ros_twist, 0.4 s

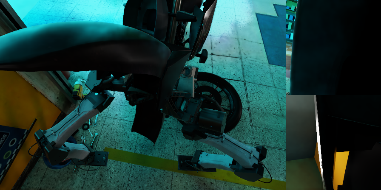R 65 -56 964, -10 52 85, 47 78 -42, 9. L 174 -34 823, -23 -94 25, -91 30 28, 92. Camera -105 -13 1268, 49 3 -87, 5 -100 -1

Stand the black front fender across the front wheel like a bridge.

right_twist: {linear: {x: 0.006, y: -0.027, z: 0.006}, angular: {x: 0.05, y: -0.08, z: -0.09}}
right_gripper: {position: 0.000}
left_twist: {linear: {x: 0.020, y: 0.093, z: -0.024}, angular: {x: -0.01, y: -0.02, z: 0.00}}
left_gripper: {position: 0.092}
